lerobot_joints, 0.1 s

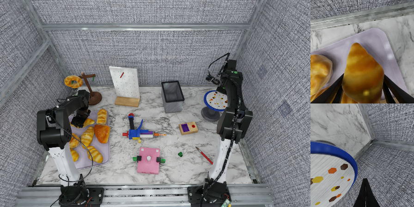R joints -14 128 128 -55 11 -73, 539 -475 194, 49 -34 -81, 66 -46 59, 0. L joints 6 119 85 -49 -24 -72, 401 416 46, 7 42 -91, 98 -17 -1, 72. Camera -128 -44 878, 63 -1 -78, -1 -100 0
{"right_j1.pos": -14.4, "right_j2.pos": 127.9, "right_j3.pos": 128.2, "right_j4.pos": -55.4, "right_j5.pos": 11.4, "right_j6.pos": -73.0, "right_grip.pos": 0, "left_j1.pos": 6.5, "left_j2.pos": 118.7, "left_j3.pos": 84.9, "left_j4.pos": -49.3, "left_j5.pos": -24.1, "left_j6.pos": -72.3, "left_grip.pos": 78}

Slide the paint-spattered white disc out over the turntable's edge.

{"right_j1.pos": -14.4, "right_j2.pos": 127.9, "right_j3.pos": 128.2, "right_j4.pos": -55.4, "right_j5.pos": 11.4, "right_j6.pos": -73.0, "right_grip.pos": 0, "left_j1.pos": 6.4, "left_j2.pos": 119.6, "left_j3.pos": 83.9, "left_j4.pos": -46.6, "left_j5.pos": -23.9, "left_j6.pos": -73.2, "left_grip.pos": 35}
